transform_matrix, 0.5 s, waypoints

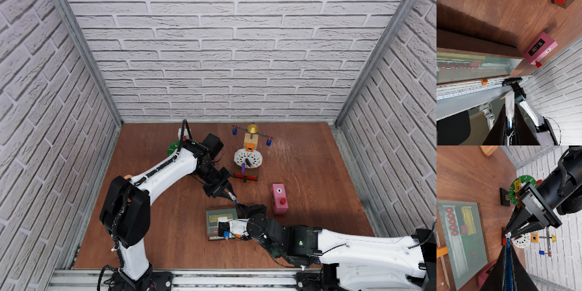R 190 -16 198, 75 46 -47, 55 -7 83, 6. L 244 7 170, -29 -63 -72, 56 -72 41, 12. Camera -108 50 896, 62 0 -79, 0 -100 0
right matrix: -0.353 0.554 0.754 0.190 0.884 -0.066 0.462 -0.016 0.306 0.830 -0.467 0.198; gripper: 0.006
left matrix: 0.779 0.558 -0.286 0.244 0.287 -0.723 -0.628 0.007 -0.557 0.407 -0.723 0.170; gripper: 0.012

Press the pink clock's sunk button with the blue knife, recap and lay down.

right matrix: -0.347 0.554 0.757 0.191 0.890 -0.060 0.452 -0.017 0.295 0.830 -0.472 0.193; gripper: 0.000
left matrix: 0.789 0.555 -0.263 0.248 0.302 -0.724 -0.620 0.007 -0.535 0.410 -0.739 0.169; gripper: 0.000
